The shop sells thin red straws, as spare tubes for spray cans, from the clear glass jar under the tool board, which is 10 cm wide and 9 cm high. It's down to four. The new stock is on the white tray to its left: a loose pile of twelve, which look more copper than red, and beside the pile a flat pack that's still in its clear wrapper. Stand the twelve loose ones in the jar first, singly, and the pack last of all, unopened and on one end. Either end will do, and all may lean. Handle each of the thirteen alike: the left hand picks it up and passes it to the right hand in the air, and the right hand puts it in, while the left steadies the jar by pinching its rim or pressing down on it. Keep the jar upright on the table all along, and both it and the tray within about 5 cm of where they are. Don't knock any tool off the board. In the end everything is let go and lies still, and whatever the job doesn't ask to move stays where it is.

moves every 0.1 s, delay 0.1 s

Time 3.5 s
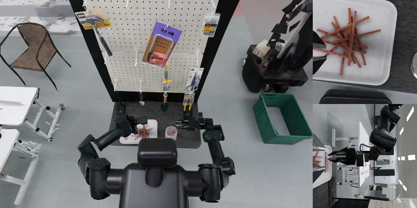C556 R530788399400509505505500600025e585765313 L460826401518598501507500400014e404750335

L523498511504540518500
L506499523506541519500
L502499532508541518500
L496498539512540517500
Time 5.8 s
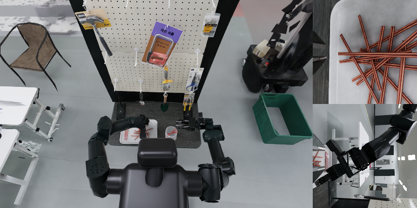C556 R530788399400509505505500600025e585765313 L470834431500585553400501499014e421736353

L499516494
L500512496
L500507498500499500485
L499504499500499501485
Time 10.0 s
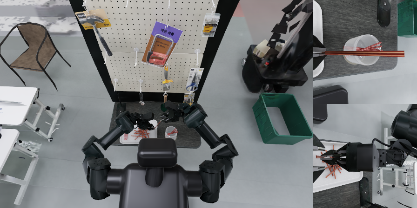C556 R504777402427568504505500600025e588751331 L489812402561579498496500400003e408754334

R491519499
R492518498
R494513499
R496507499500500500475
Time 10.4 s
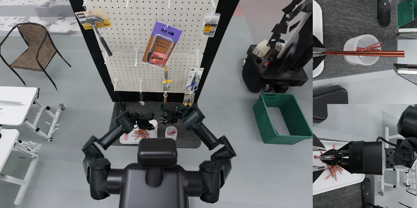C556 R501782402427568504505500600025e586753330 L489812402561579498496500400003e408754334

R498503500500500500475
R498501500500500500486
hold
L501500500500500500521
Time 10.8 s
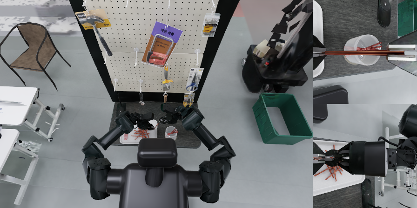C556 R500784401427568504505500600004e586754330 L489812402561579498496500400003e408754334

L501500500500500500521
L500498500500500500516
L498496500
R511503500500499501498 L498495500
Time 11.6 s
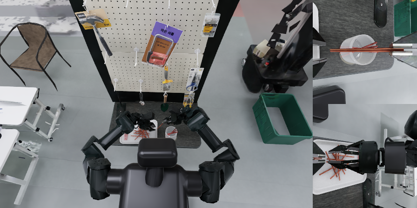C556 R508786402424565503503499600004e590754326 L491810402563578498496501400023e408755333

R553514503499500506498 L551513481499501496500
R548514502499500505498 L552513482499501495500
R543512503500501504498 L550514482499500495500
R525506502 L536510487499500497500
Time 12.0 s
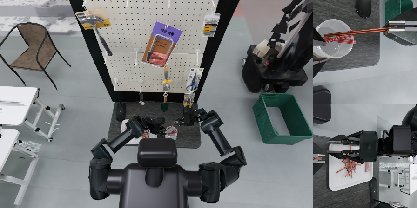C556 R530793402419558502502500600004e598753319 L514815395569573498496500400023e420761332

R512503502 L522507490499500498500
R502499500 L508504498
L502503498
L500502500
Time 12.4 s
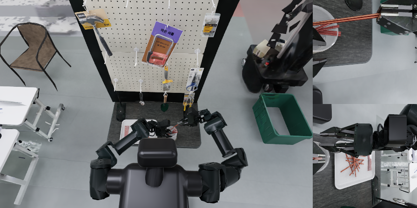C556 R535794403418558502503500600004e599753318 L522817391571570497496500400023e426763331

L500502500
hold
L499502500
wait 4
L503507500
L506514500
L509519498
L509521498
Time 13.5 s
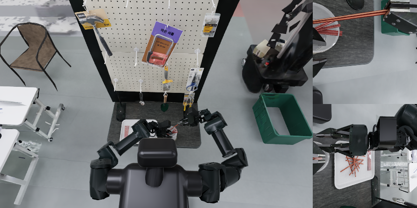C556 R535794403418557502503500600003e599753318 L524821392571571497496500400023e428763331

L505514499500501500477
L502505499500501500477e499496506
R500505500 L500500501500500500487e496495507
R500509500 L498500502
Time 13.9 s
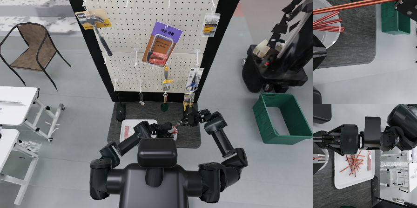C556 R535794403418557502502500600003e598753318 L526826390571570496496499400005e430763332

R498521500 L499500502
R495530500 L499499502
R490539498 L499499502
R488541499
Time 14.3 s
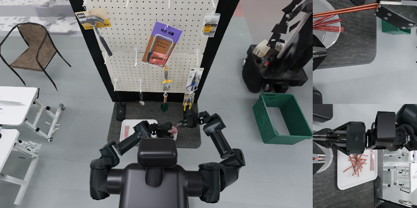C556 R534802403418557503502499600003e595755319 L526826391571571497496500400005e430763333

R487535498
R488528499 Le496495506
R490518501 Le496494506
R492512501
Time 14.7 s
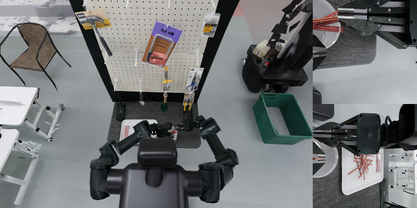C556 R529815403418557502502500600003e589759321 L525826391571571497496500400005e429762333

R496506501500500500522
R498503500500500500522
R499502500500500499516
hold
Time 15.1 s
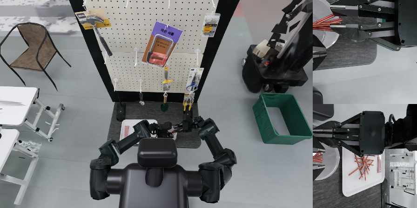C556 R528817403418557502503500600021e587759321 L525826391571571497496500400005e429762334

hold
hold
R503497501 L500500500500500500520
R506493500 L500500500500500500520
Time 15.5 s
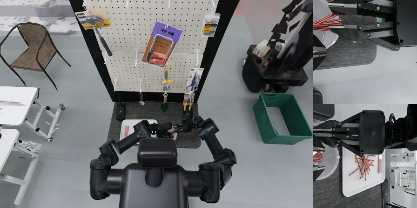C556 R528817403418558502502500600023e588759321 L525825391571571497496500400006e429761334

R509485499500500503500 L498493500500500500515
R511479499500500505500 L497487500
R509475497501501511500 L493480501
R504470496501501517500 L489476501
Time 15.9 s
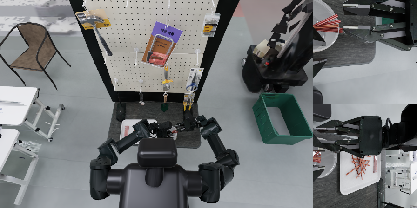C556 R531812402416555502502500600023e590758320 L525823391571571497496500400023e427761334

R503472494500501519500 L470483503500498501500
R503472495500502520500 L453492503500495502500
R502473494500501520500 L435501507500488505491
R502474494501501519500 L429502509499483507491
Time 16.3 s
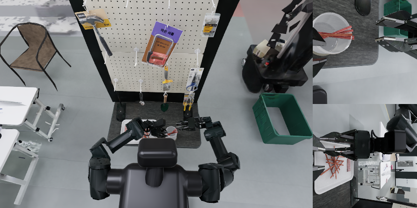C556 R532797400404526503503500600023e590760316 L510816393569572501501500400022e415759332

R501481497501501513500 L427509518498480507493
R501490498500501508500 L427516527499479507500
R501495499500501504500 L427524531497479508500
L427528532496479508500
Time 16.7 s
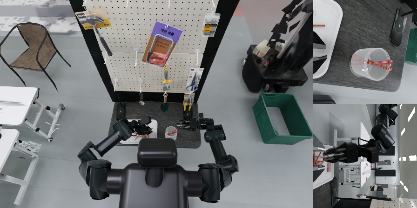C556 R532790399401509504504500600023e589762315 L481820402558579518529501404014e402757325

L441527529497482507500
L455525524497485505500
L478515513498492502500
L493504506499497501500
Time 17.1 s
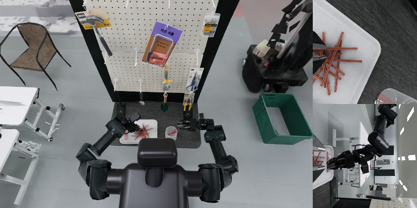C556 R532790399401509505505500600023e589763314 L459831413546585527550500414014e402757325

L501500502
hold
hold
hold
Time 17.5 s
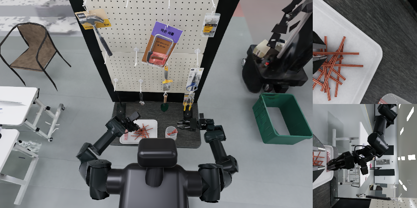C556 R532790399401509505505500600023e589763314 L458831414545585527552500414014e403757326

L504504501
L508507504
L513511507
L516515509
L513518506500501500500
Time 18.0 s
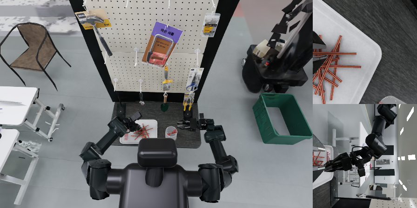C556 R532790399401509505505500600023e589763314 L462834416545585527552500414014e406758328

L508518504
L502514501
L501509500
L501505500500500500486
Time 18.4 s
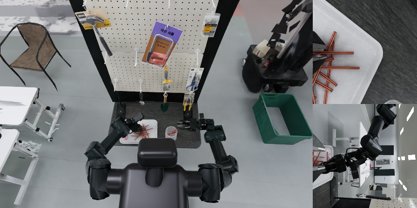C556 R532790399401509505505500600023e589763314 L464840417545585527551500414014e412759330

L501502500500500500486
L501500500500500499494
hold
hold
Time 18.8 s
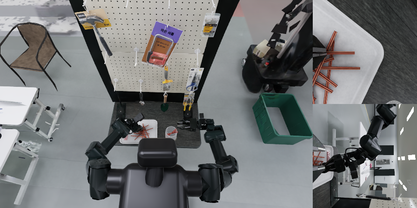C556 R532790399401509505505500600023e589763314 L465841418545585527551500414003e412759330

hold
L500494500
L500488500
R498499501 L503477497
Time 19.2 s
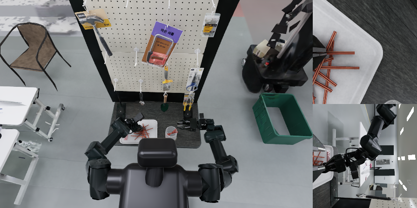C556 R532790399401509505505500600023e589763314 L465840417546585527551500414003e411759330

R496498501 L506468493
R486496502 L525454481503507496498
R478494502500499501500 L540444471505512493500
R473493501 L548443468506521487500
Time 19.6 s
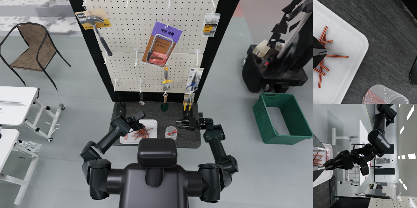C556 R530789400401509506506500600023e588763314 L469828414548584526549500413000e406758328

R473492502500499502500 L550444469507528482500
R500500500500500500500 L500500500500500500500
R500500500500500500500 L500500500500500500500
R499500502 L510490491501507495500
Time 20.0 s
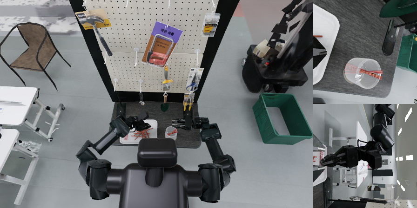C556 R524787400400507505505500600023e586764315 L483812406564575519529500404000e402756326

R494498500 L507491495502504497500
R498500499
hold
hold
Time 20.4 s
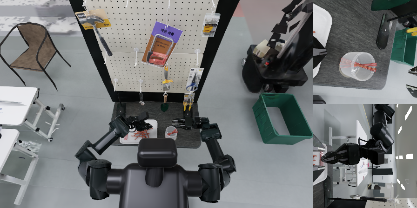C556 R523787400400507506506500600023e586764315 L485809404567572517525500403000e401756326

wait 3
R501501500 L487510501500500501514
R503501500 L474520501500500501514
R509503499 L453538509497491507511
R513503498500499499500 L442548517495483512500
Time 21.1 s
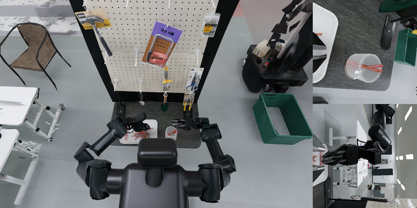C556 R523787400400507505505500600023e586764315 L478815405565573518527500404011e399756325

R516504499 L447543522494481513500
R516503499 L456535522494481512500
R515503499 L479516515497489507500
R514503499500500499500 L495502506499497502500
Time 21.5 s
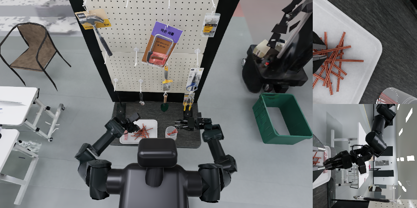C556 R529789399400508504504500600023e587763315 L458831412546585526550500413013e401756325

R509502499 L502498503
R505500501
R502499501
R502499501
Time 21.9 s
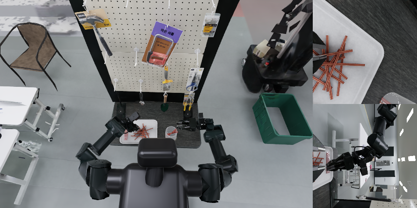C556 R531790399400509504504500600023e588763315 L458831413545585527551500414013e402757326

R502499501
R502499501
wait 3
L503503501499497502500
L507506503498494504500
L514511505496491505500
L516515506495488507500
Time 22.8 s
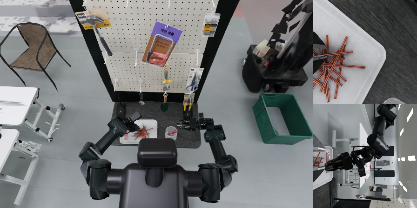C556 R532790399400509504504500600023e588762315 L459833414539588527556500417013e406758328

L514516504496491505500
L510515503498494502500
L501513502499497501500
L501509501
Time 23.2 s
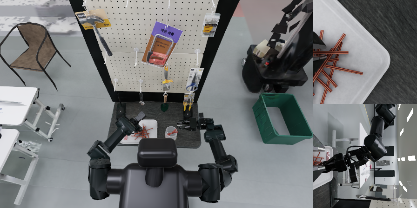C556 R532790399400509504504500600023e588762315 L463840415531591527565500424013e416760331

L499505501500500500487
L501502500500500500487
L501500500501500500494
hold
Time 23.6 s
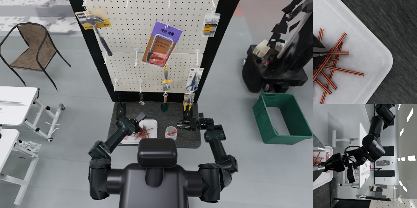C556 R532790399400509504504500600023e588762315 L463842416530592526566500425003e417760332

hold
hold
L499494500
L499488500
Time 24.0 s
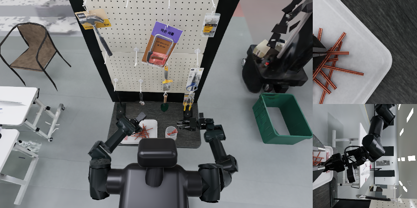C556 R532790399400509504504500600023e588762315 L464841415531591527566500425003e417760331

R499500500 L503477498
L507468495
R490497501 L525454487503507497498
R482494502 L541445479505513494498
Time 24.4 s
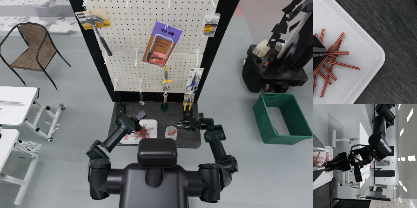C556 R532790399400509504504500600023e588762315 L465834414530592526566500425003e414760331

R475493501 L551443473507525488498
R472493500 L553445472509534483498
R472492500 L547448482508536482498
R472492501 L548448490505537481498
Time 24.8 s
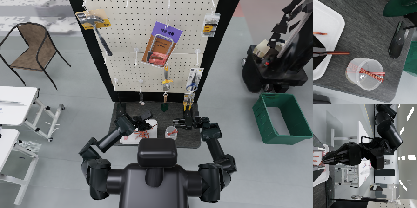C556 R523786400401509505505500600023e587763315 L487808403558579517530499405003e405755330

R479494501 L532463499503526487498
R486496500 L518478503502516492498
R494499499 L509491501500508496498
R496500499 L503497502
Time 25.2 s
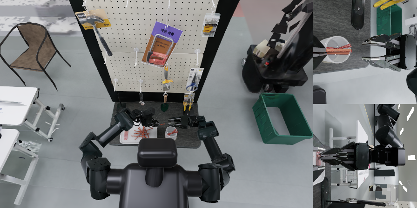C556 R516784401400509504504500600023e585764316 L499795401574567497496500400003e406751336

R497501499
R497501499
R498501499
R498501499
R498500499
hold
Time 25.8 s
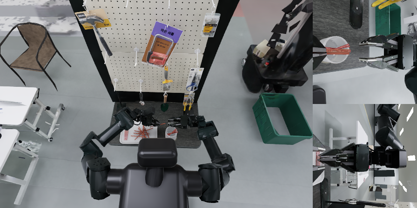C556 R516784401400509504504500600023e585764316 L500794402574567496495500400003e406750337

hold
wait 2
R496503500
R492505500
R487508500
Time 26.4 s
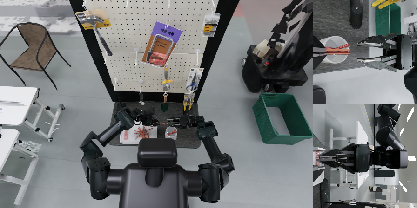C556 R515784401400509504504500600023e585764316 L500794402574567496495500400003e406750337

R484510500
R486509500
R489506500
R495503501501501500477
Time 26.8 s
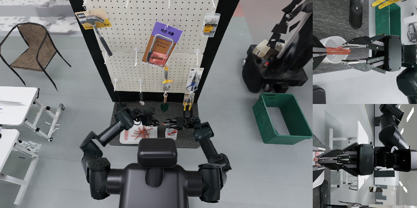C556 R508789400400509504504500600023e581766317 L500794402574567496495500400003e406750337

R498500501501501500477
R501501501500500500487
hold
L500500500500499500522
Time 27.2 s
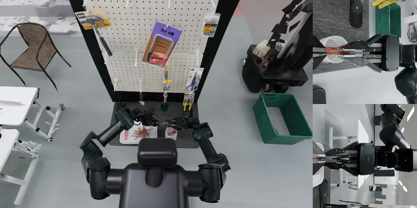C556 R507789401400509504504500600003e580766317 L500794401574567496495500400003e406750337

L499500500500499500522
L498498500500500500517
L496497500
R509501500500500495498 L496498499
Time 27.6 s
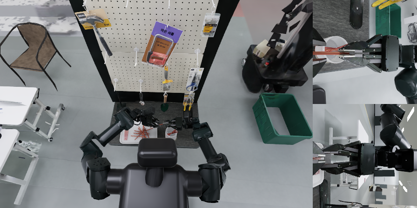C556 R507789401400509504504500600003e581765317 L500794401574567496496499400023e406750337

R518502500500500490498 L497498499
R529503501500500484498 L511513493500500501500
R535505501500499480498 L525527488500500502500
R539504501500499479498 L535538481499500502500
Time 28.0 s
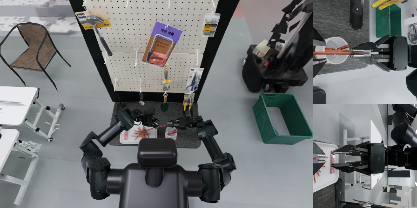C556 R516792401404526504504500600003e588762316 L502796401574568498496501400023e407751336

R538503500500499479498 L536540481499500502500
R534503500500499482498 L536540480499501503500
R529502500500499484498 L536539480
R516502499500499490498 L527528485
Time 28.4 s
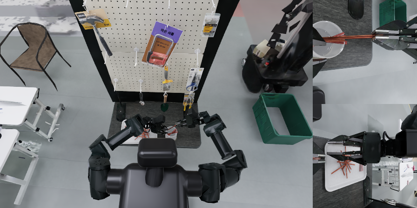C556 R532794401415553503503500600003e598754316 L516811395571570498496501400023e417757336

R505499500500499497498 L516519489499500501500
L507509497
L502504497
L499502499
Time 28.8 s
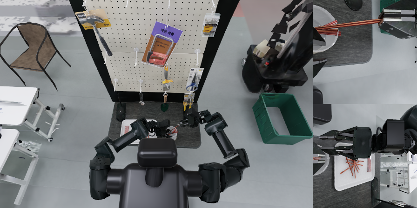C556 R535794401418557502502500600003e600752317 L522817391571570497495500400023e423759335

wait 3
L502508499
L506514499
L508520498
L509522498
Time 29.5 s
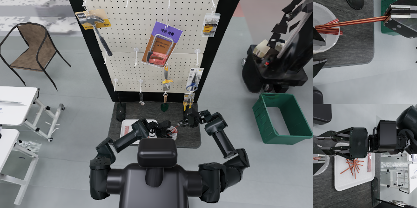C556 R535794401418557502502500600003e600752317 L523821391571571497496501400023e425760335

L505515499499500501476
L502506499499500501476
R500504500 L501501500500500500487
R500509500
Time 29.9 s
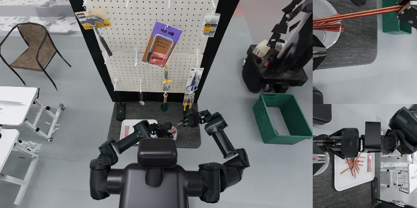C556 R535794401418557502502500600003e600752317 L525826391570571497496500400005e428761335

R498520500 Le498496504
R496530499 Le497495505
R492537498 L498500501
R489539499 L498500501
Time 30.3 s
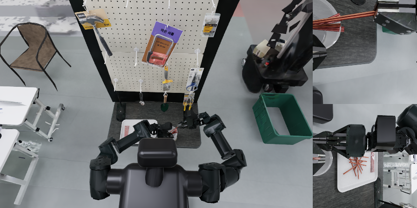C556 R533803401418557502502499600003e597755318 L526826391570571497495500400005e428760336

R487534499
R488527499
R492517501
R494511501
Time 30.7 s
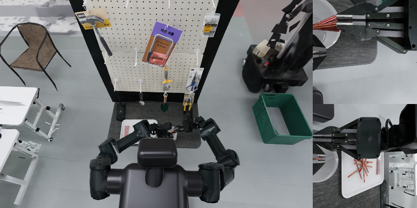C556 R529814401418557502502500600003e591759319 L525826391570571497496500400005e428760336

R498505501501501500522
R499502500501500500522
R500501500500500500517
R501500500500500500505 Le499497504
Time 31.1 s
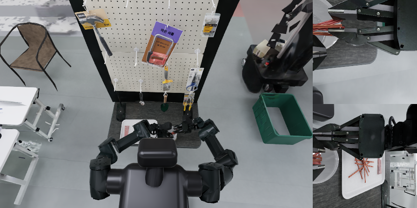C556 R527817401418557502503500600022e589759320 L525826391570571497496500400005e427760336

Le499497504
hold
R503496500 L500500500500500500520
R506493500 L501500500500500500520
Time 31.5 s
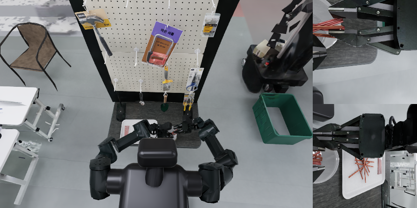C556 R527817401418557502502500600024e589759320 L525826391570571497495500400006e427759337

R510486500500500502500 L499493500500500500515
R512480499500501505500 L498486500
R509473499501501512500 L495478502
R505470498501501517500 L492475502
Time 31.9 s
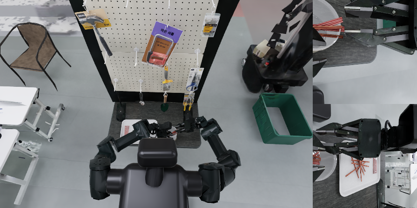C556 R530812401416554502503500600024e592758318 L524824390570572497496500400023e426759337

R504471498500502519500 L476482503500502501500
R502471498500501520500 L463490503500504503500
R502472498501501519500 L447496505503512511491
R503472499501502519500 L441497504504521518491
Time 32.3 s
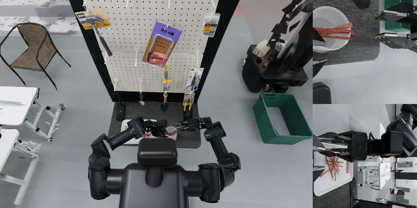C556 R531797399403526503503500600024e591760316 L512818391566575492489499401022e417754338

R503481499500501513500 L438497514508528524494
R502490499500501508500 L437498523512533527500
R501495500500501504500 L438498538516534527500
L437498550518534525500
